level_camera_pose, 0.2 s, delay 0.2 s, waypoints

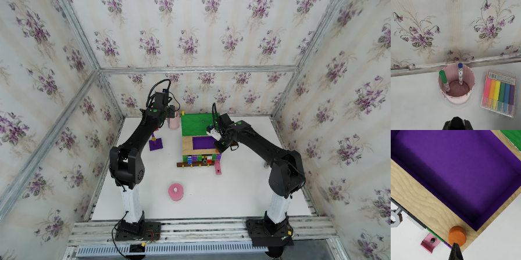R 129 739 489, -21 95 23, 71 -1 70, 0. L -155 635 680, 3 60 80, 100 2 -6, 13. Camera 884, 0 77 64, 100 0 0
R532685372479595523571499570000 L461659420503560580600502494013

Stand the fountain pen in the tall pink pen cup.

R532684372478595523571499571000 L461650427505535594600501494000
